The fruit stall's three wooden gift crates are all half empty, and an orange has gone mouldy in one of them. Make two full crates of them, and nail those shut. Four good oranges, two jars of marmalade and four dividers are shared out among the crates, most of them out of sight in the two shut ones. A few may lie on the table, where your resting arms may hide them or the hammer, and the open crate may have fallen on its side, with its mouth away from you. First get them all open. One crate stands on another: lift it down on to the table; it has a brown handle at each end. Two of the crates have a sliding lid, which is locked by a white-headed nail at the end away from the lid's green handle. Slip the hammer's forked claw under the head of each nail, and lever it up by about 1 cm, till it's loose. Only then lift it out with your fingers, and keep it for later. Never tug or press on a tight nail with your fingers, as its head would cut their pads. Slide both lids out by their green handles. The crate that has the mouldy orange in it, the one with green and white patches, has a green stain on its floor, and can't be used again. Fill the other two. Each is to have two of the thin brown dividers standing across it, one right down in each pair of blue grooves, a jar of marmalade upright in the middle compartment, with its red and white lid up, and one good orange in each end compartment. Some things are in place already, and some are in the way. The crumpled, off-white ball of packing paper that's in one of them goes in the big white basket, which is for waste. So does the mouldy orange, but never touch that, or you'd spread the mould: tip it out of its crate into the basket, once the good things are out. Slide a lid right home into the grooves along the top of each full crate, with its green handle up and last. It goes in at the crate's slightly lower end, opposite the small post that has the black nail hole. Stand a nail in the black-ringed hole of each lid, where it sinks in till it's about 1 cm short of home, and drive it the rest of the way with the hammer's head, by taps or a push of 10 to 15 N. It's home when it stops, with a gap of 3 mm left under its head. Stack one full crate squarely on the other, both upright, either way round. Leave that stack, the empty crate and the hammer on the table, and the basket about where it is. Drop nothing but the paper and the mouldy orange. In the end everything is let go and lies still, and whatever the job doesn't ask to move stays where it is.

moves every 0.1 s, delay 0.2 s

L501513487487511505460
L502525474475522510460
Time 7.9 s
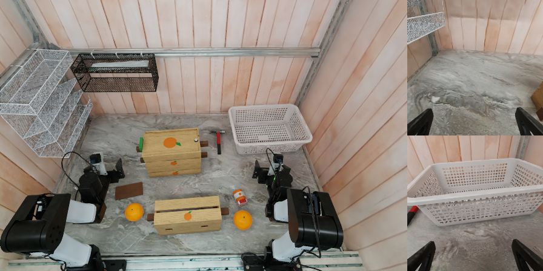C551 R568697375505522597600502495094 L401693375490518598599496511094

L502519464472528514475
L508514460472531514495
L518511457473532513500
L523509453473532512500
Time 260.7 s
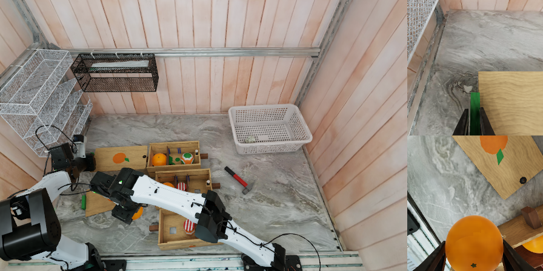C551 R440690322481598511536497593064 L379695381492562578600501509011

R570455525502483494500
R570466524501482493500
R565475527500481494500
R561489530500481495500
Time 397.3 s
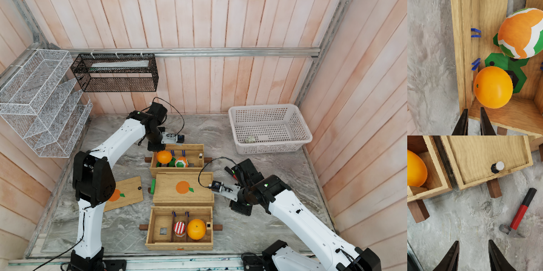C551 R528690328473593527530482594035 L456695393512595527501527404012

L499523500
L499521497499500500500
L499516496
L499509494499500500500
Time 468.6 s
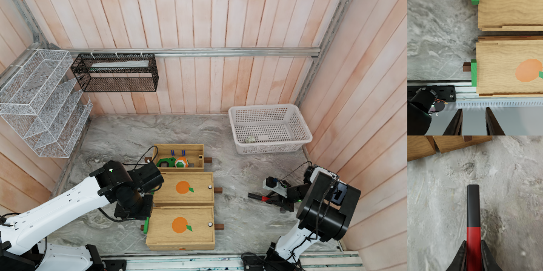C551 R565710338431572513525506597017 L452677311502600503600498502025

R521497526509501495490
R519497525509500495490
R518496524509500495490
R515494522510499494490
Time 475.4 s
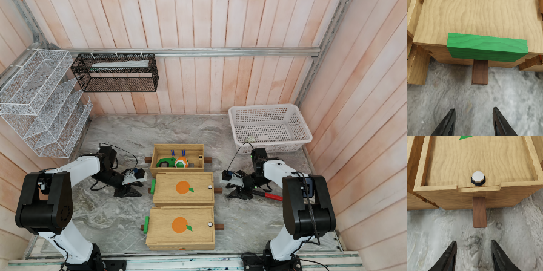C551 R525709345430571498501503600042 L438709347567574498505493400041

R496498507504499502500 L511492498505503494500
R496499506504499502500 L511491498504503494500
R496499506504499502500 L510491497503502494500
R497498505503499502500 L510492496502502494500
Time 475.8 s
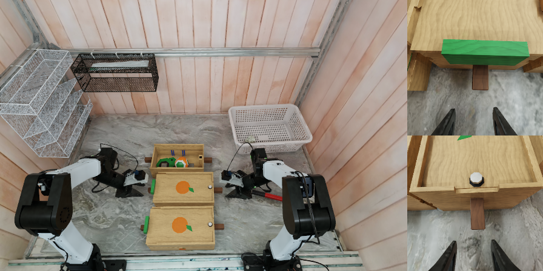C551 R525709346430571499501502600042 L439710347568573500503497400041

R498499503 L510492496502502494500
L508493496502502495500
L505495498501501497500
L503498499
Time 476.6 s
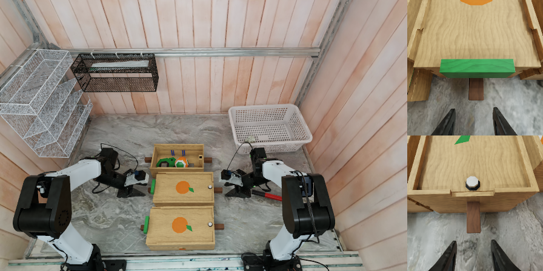C551 R524709347428570500500500600042 L442708346572569500501499400041

R496500501 L503501500
R491501502 L508502501500498500500
R487501503 L512502500
R486501503 L513502501
R490501503 L510500504
R492501503500503499500 L508500504
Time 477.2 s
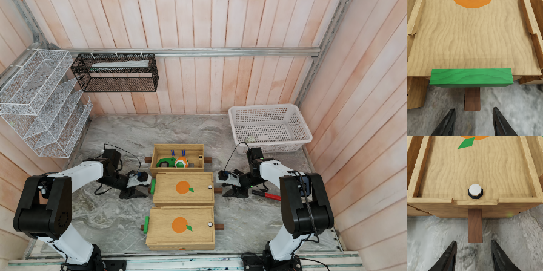C551 R520709347428569499497499600042 L445708345572569500500499400041

R494502502500503499500 L507500504
R493503501500503499500 L508501503
R494503501 L508501503
R495502501 L506501502499499501500
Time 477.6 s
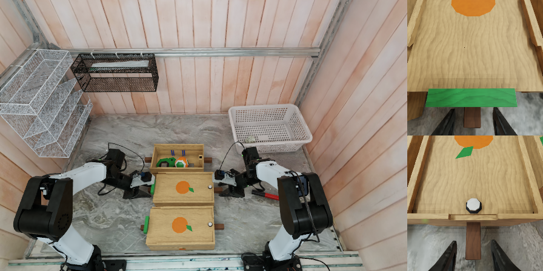C551 R517709347427569499498499600042 L448709345573569500501499400041

R497502502 L505501502
R499502501 L502501503
R501502501 L501501504
R502502501 L499501504
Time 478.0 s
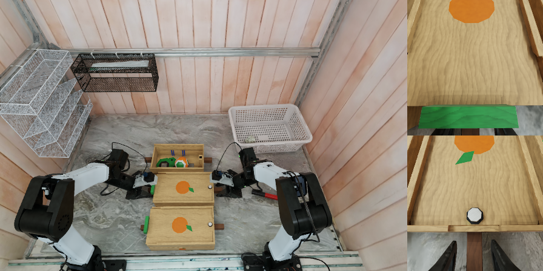C551 R515709347427568499498499600042 L450709345573569499500498400041

R503502502 L499501504
R503501501 L499501503
R503501501 L499501503
R502500501 L499501503
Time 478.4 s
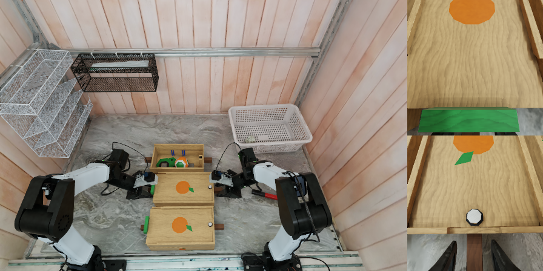C551 R515710347427569499499500600042 L450709345573569500501498400041

R501499502 L499501503
R501498502 L499501503
R500498501 L499501502
L499500502
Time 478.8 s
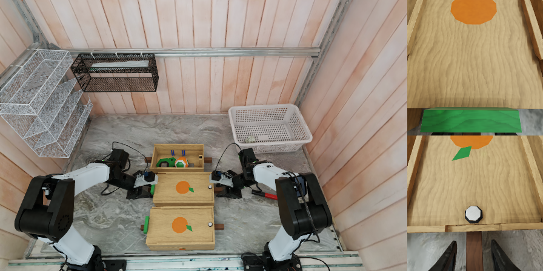C551 R515710347428570501500500600042 L450709345573569500502498400041

L499500502
hold
hold
R500500500499499500460 L500500500500500500460
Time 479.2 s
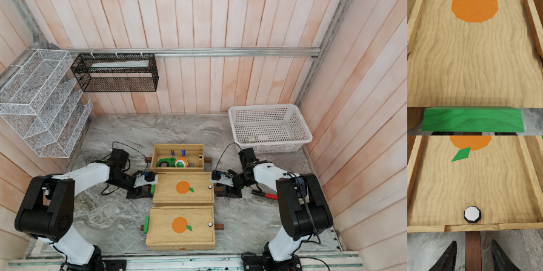C551 R515710347428570501500499600042 L450709346572569500502499400041

R500500500499499500460 L500500500500500500460
R500500500499499500481 L500501500500500500482
R500500500499500500485 L500501499500500500485
R500500500499500500485 L500501499500500500485
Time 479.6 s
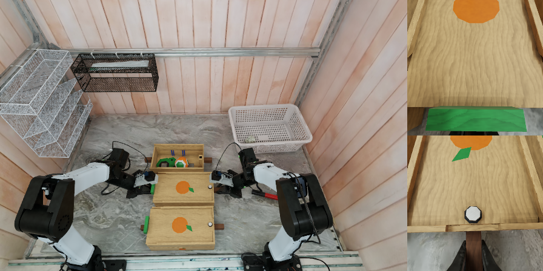C551 R515710347428570501500498600016 L450709346572569501502499400016

R500500500499500500485 L500501499500500500484
hold
hold
hold
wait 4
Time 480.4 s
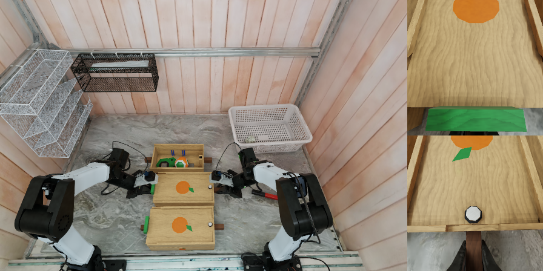C551 R515710347429570500499499600016 L450709346572569501502499400016

R500488497498500500490 L499489496498500500490
R501477494496500499490 L499478493496500501490
R501466495 L499466495497500501490
R501459497 L499457499
R501455498 L499453501
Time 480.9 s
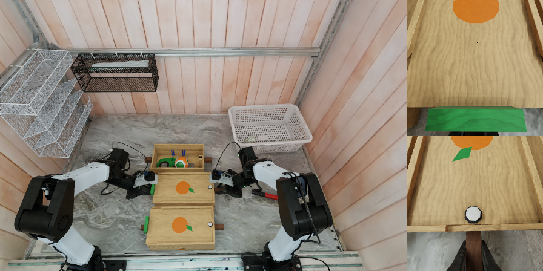C551 R515707346430571496498504600016 L450706344572569498502494400016

R501455497 L499453500
R501456496 L499454499
R501456495 L499454498
R501456496502501501490 L499454498
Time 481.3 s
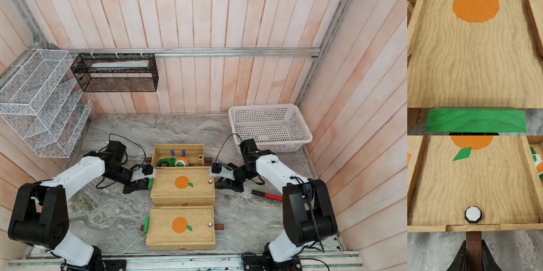C551 R515695347430571497499503600016 L450694345572570498502495400016

R501455496502502501490 L499453499503500500490
R500459488503502501490 L499458490503500500490
R500464479503501502490 L499462481504499500490
R499475467502501502490 L499473467
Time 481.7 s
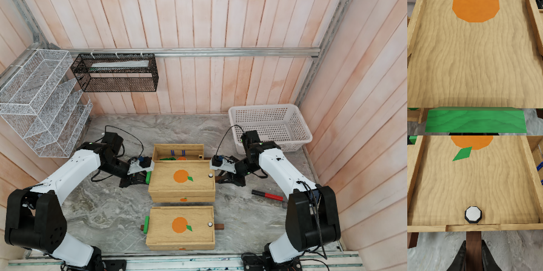C551 R515684347430571498499501600016 L450683346572570499502497400016

R499484461 L499483460
R499494455 L499493455
R499498455 L499496456
R499498458 L499497459
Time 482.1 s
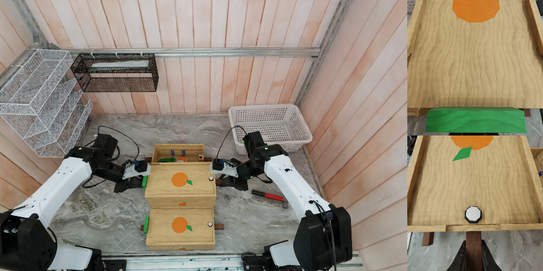C551 R515679336430571499498500600016 L450678334572570501502498400016

R499498460 L498496461501499500490
R499498474 L499496474
R498498477 L499496477
R498499479501501502490 L499497479
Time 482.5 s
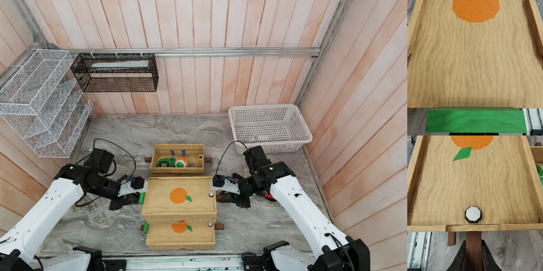C551 R515679322430571498498500600016 L450678320572570500502498400016

R498500478 L499498477
R498498485 L499497484
R498501489502501502490 L499500489
R498504492 L499503492
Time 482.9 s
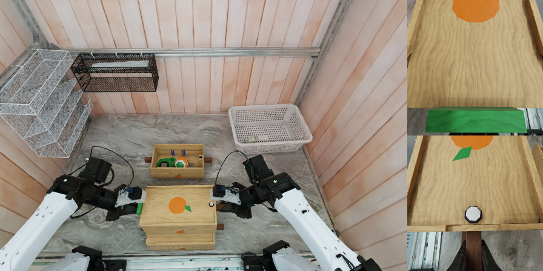C551 R515679315430571498498500600016 L450678313572570500503498400016

R498506492502501502490 L500504492
R498505494503500502490 L500503494
R498504496504500502490 L500502496504499500490
R498503499505500502490 L499501498504499500490
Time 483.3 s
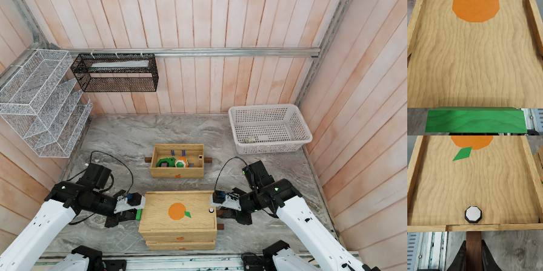C551 R515681312430571497498503600016 L450680310572570499503495400016

R498504500505501502490 L499502500504500500490
R498505502504501502490 L499503502504500500490
R498504503504501502490 L499502503503500500490
R498501504504500502490 L499499503503500500490
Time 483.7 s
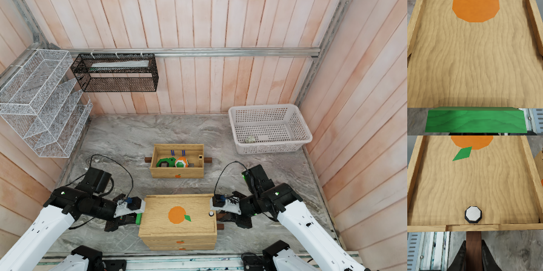C551 R515683310430571497498503600016 L450682308572570499503495400016

R498499504504500502490 L499497504504500500490
R498499504504500502490 L500497503504500500490
R498499504504500502490 L500497503504500500490
R498499504504500502490 L499497504504500500490
R499499503504501502490 L499497503503500500490
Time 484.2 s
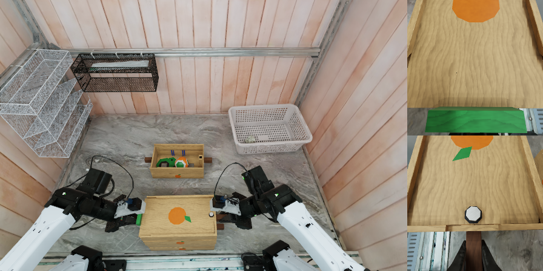C551 R515683310430571497498502600016 L450683308572570499503496400016

R499498503503501502490 L500497503
R499498502 L501497501
R499497501 L501497500
R498498501 L500497500
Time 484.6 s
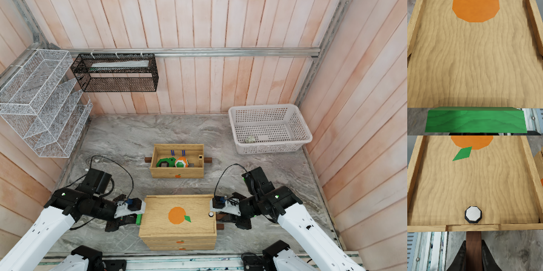C551 R515684310429571499498500600016 L450683309571570500503498400016

R498498500 L500497500
R499498500 L501497500
R499498500 L501497500
R499498500 L501497500
R499498500 L501498500
R499498500 L501498500
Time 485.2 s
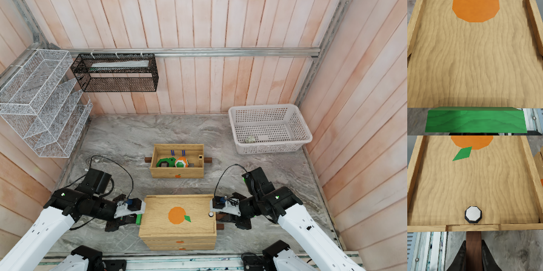C551 R515684310429571499498499600016 L450683309571570501502499400016

R499498500
R499498500
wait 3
R498501500 L501501500
R498503501501499501490 L501504500500499499490
R498507501 L501507499
R498509501 L501510499
R498508500 L501510499
R499508500 L502511499
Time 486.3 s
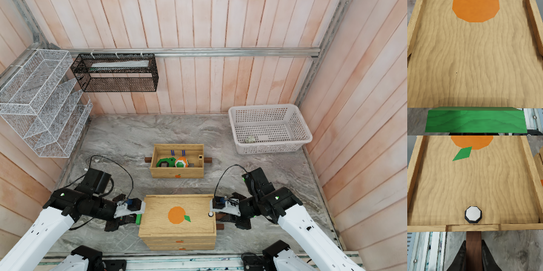C551 R514685311429570499498499600016 L450683309571571502503499400016

R499509500 L502511499
R499510500 L502512499
R499509500500499500490 L501511499
R500507499 L501509499
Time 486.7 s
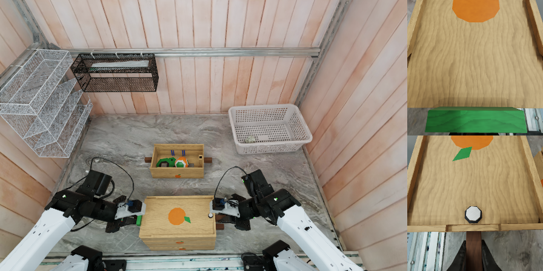C551 R514687311428570499498499600016 L450686309571571502503499400016

R500505499 L502507499
R500504499 L502506499
R500503499 L502505499
R500502499 L501505499
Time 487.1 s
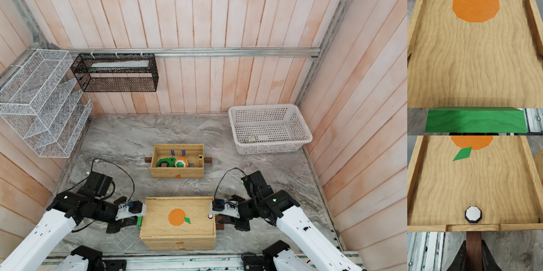C551 R514688311428570499498498600016 L449687309571571502503499400016

R500503499 L502505499
L502504499
L501502500
hold
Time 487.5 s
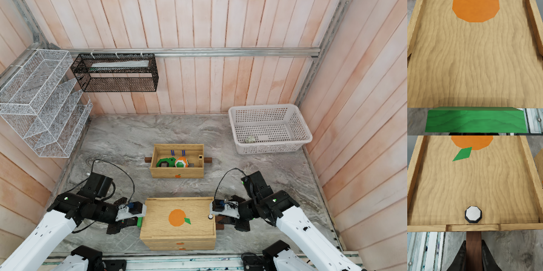C551 R515689310429570499497499600016 L450688308571570502503499400016

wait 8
R499500500499500500519 L501502500499500499518
R499500500499500500519 L501502500499500499518
R500501500499500499516 L501501500499501500516
R504505499498501496500 L497503499
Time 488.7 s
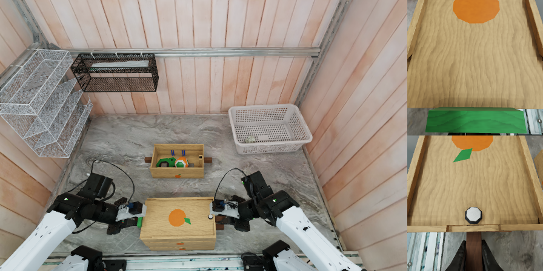C551 R513688311426567499496497600033 L451687309573568502503500400032

R505506498498502495500 L496503498499500503500
R506506498498502495500 L497502498
R518505494498499495500 L487501493499503503500
R530503490498497495500 L478501490499505503500
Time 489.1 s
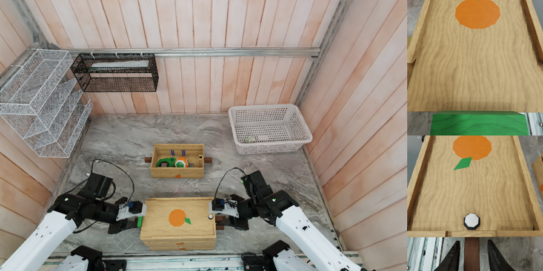C551 R513688311426567499496498600034 L451687309574568502503500400033

R535496492497499496500 L472497491499504502500
R531487492496499499500 L474493491498503500500
R517469495498498501508 L482483493499504499500
R506454497500496502508 L488475494501504499500
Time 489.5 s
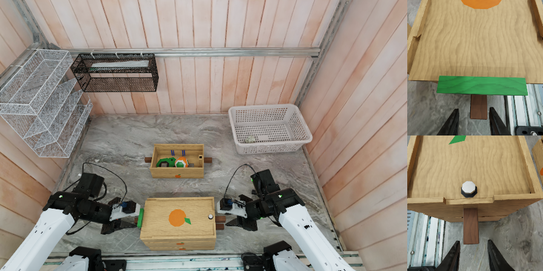C551 R523688312430571501501500600034 L442688309571570504507499400033

R494445514502495503500 L496475495502505499500
R489445530501497503500 L499480494501504499500
R485462547 L501488492499503499500
R483477557 L501493493
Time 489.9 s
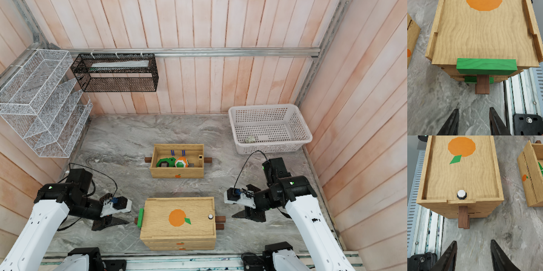C551 R524672318429570504500494600041 L439682310571570503505500400033

R482493561 L501495495
R481499565500500502500 L501496496
R481505566502501502500 L501496497
R481511568503501502500 L501496497
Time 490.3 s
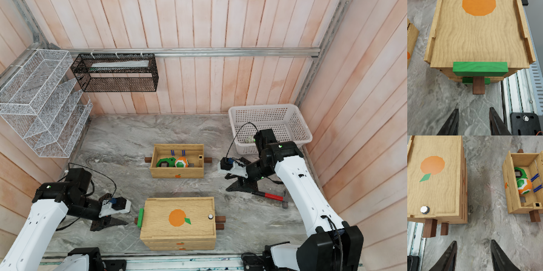C551 R519669339429571499499499600041 L439681309571570502504499400033

R481518567503501502500 L500496498
R481522567503501502500 L500497498
R481529565503501502500
R482533564503501502500
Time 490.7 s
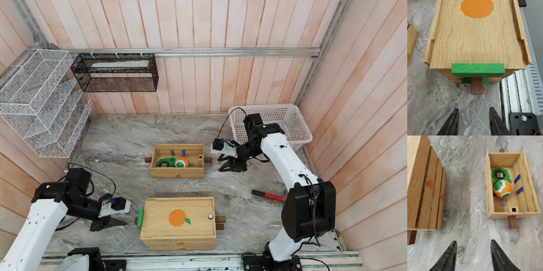C551 R514676360429571500500499600041 L439680308572570502503499400033

R484541556502500502500
R485547549
R488544533501500501500
R491537521
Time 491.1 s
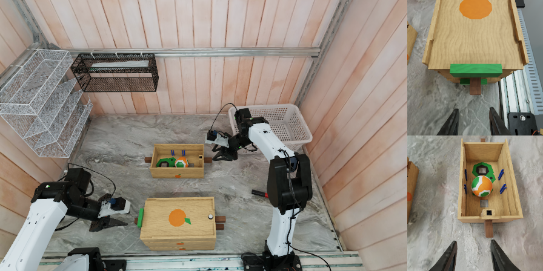C551 R510691378429570501500499600041 L439680308572569501503498400033

R493523512501500501500
R495518506
R496514502
R496512499
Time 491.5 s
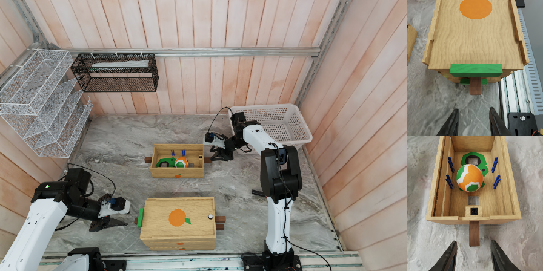C551 R509699384429570502500497600041 L439680308572569501503498400033

R497509498497500501500
R497508497497500501500
R497509496497500500500
R497508496496500500500
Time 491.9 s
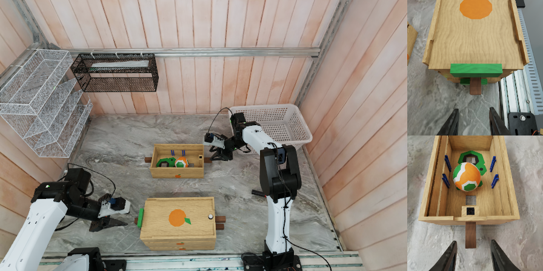C551 R509700385429570503500496600041 L439680308572569501503498400033

R497507497497500500500
R498504498
hold
hold
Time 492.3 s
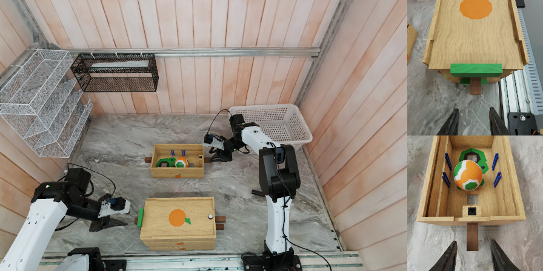C551 R508703384429570501500499600041 L439680308572569501503498400033

hold
R498503500
R496506501500500501500
R494510501
R494512501
R496510501
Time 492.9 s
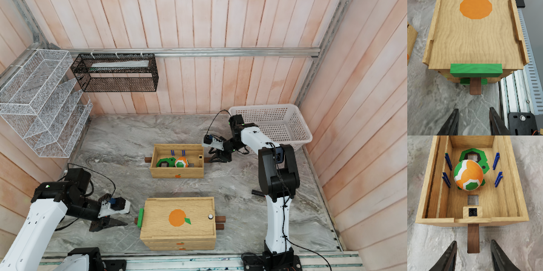C551 R507704384428570501500499600041 L439680308572569501503498400033

R497508502
R497508503
R497509502
R497509502
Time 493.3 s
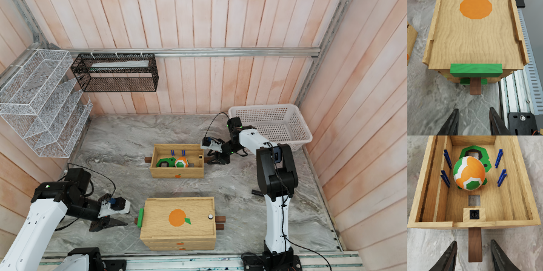C551 R506707383428570501500499600041 L439680308572569501503498400033

R498508501
R498506502
R498504501
R499502502
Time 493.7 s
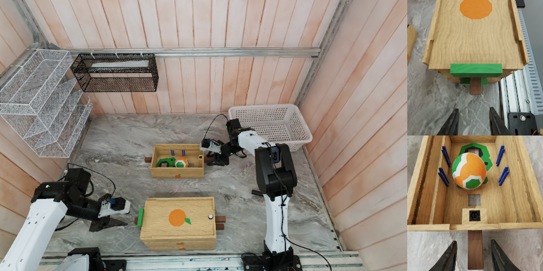C551 R505709383428570501500500600041 L439680308572569501503498400033

R499502502
R500501502
R500501502
hold
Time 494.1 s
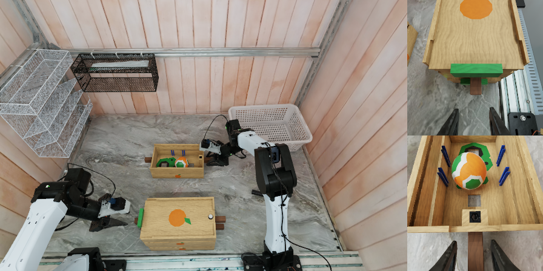C551 R505709383428569501500499600041 L439680308572569501503499400033

hold
R500500501499500500460
R500500501499500500460
R500499501500500500481
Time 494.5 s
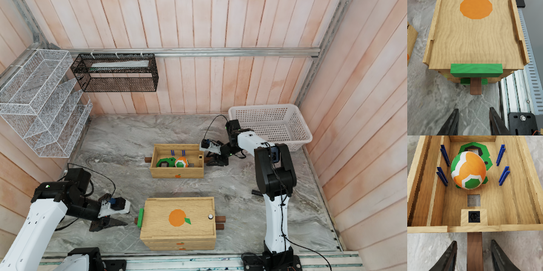C551 R505710383428569501500499600019 L439680308572569501503499400033

R501499500500500500485
R501499500500500500485
R501499500500500500485
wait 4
R501482496497500499490
R502465492495500499490
R502448493496500499490
